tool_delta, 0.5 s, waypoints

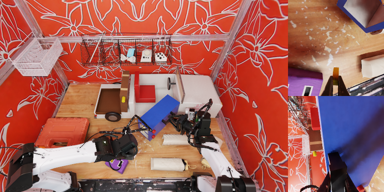R 135 695 429, -73 29 62, 20 96 -20, 21. L -77 773 280, 31 89 33, 95 -26 -17, 9. Camera 874, -1 76 65, 100 1 0

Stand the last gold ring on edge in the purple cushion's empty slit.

R500500500500500500479 L468464467528469534491
